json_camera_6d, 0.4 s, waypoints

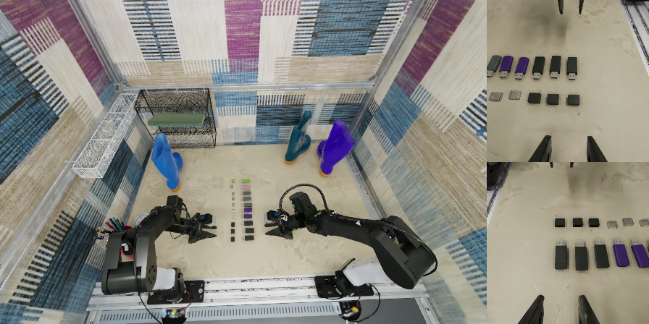R 100 273 831, -81 38 44, -1 -76 65, 30. L -121 280 825, 83 32 45, 5 77 -64, 29. Camera 896, -1 -64 -77
{"right": {"position": [0.100, 0.273, 0.831], "rotation": [-0.581, -0.526, -0.622, -0.008, -0.760, 0.650], "gripper": 0.030}, "left": {"position": [-0.121, 0.280, 0.825], "rotation": [0.549, -0.557, -0.623, 0.053, 0.767, -0.639], "gripper": 0.029}}

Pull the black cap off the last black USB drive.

{"right": {"position": [0.111, 0.267, 0.814], "rotation": [-0.568, -0.520, -0.637, -0.035, -0.759, 0.650], "gripper": 0.029}, "left": {"position": [-0.128, 0.273, 0.813], "rotation": [0.534, -0.559, -0.635, 0.032, 0.764, -0.645], "gripper": 0.029}}
